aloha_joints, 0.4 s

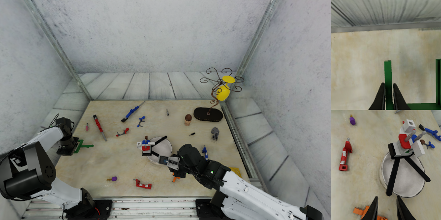R joints 49 52 35 -26 -8 -33, 170 -75 151, 38 63 -68, 92 -20 32, 28. L joints 26 96 61 -47 -19 -63, 263 492 65, -1 36 -93, 100 0 -2, 9. Camera -55 -55 792, 66 -1 -75, -1 -100 0
[0.451, 1.679, 1.072, -0.814, -0.338, -1.092, 0.09, 0.850, 0.904, 0.604, -0.454, -0.137, -0.579, 0.28]

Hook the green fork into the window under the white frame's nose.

[0.174, 1.657, 1.313, -0.961, -0.255, -0.653, 0.00, 0.861, 0.895, 0.602, -0.526, -0.071, -0.665, 0.29]
